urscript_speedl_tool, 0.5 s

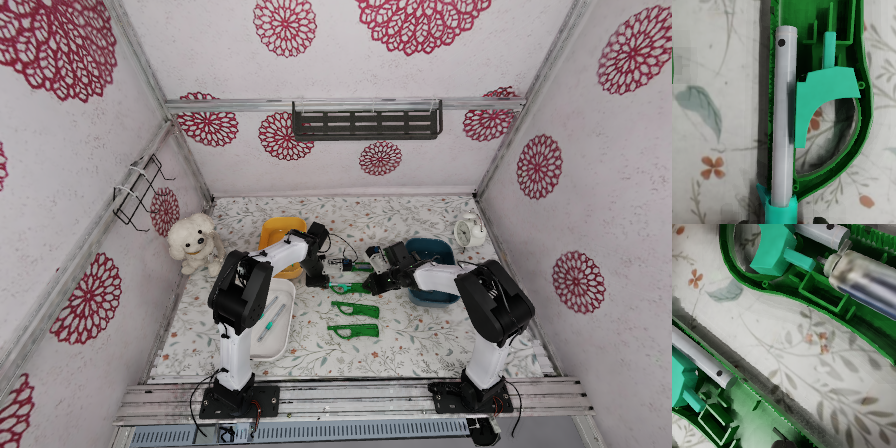R 99 865 448, -62 76 20, 74 48 48, 0. L -36 857 455, 29 96 -1, 3 -1 -100, 28. Camera 880, 0 77 64, 100 0 0

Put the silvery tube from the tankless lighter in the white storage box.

speedl(in_tool([0.002, -0.004, -0.002, 0.01, 0.00, 0.00]), a=5) # right
rq_move(255) # right
speedl(in_tool([0.001, 0.000, 0.000, 0.00, 0.00, 0.00]), a=5) # left
rq_move(178) # left
